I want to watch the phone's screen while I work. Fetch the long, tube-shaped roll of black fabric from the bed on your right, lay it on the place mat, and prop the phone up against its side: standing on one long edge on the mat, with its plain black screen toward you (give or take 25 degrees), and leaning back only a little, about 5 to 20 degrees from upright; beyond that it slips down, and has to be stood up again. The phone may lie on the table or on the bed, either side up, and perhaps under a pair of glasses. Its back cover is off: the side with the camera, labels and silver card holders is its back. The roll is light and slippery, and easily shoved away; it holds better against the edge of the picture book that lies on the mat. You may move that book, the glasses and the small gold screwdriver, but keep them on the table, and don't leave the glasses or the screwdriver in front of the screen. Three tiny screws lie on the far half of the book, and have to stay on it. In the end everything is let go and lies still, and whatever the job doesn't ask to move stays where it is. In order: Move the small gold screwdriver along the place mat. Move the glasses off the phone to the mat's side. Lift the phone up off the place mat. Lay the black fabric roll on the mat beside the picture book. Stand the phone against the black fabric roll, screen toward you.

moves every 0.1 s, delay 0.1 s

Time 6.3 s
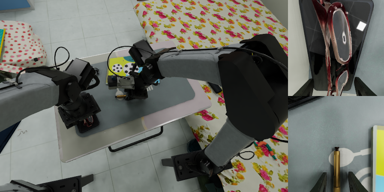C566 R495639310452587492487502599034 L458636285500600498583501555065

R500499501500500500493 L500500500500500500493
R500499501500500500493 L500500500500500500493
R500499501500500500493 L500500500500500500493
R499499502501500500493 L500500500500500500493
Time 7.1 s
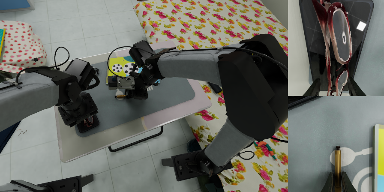C566 R495639310452587492487502599013 L458636285500600498583501555044

R499499502501500500495 L500500500500500500493
R499499502500500500495 L500500500500500500493
R499499501501500500495 L500500500500500500493
R499499502501500500495 L500500500500500500493
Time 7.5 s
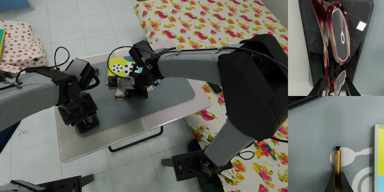C566 R495639309452587492487502599010 L459636285500600498583501555034

R499499502500500500506 L500500500501500500493
L500500500501500500493
L499500500500500501493
L499500500500500501493
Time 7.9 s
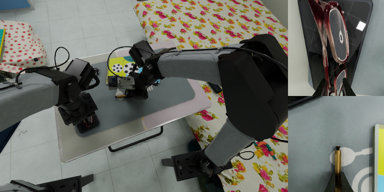C566 R495639309452587492487502599010 L459637285500600498584501555025

L500499501501500500493
L500499501501500500493
L500499501500500501493
L500499501500500500493
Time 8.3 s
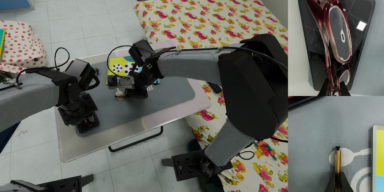C566 R494638310452587492487502599010 L459637285500600498584501555016

L500499502501500500494
L500499501501500500495
L500499501500500500495
R503495500 L500494501500500500506
R506491501 L500488502
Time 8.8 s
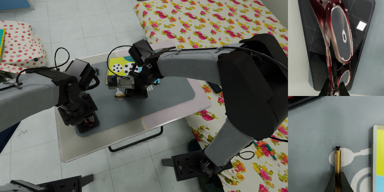C566 R495638310453588491487503599010 L459637285500600498584501555015

R513481505501502501500 L499480505501504500500
R518471511503504502500 L499471511503507499500
R530462521505509503500 L497466520505516498500
R537458529506513504500 L494464526506524498500
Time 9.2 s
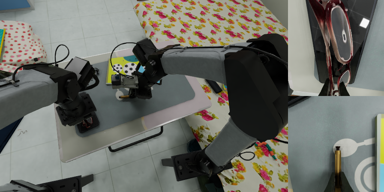C566 R501635310455589490492507599010 L458632284499600494587504549015

R548463537506519504500 L489470530506533498500
R555471540506523503500 L485476532505540498500
R561480541504526502500 L483484533503545499500
R563486540503527501500 L481491533501548500500
